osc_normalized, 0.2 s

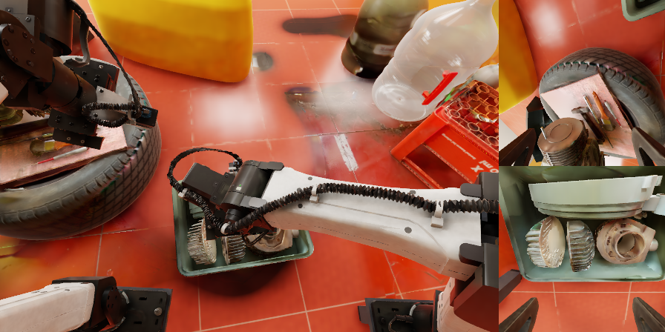R 176 76 266, 13 4 -99, 17 -99 -2, 92. L 326 343 430, 44 12 -89, -89 14 -43, 93. Camera 33 80 797, 48 -4 -88, 4 -100 6

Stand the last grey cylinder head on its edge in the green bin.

[0.008, -0.012, 0.017, 0.008, 0.006, -0.004, -0.97, 0.000, 0.000, 0.000, 0.000, 0.000, 0.000, -1.00]
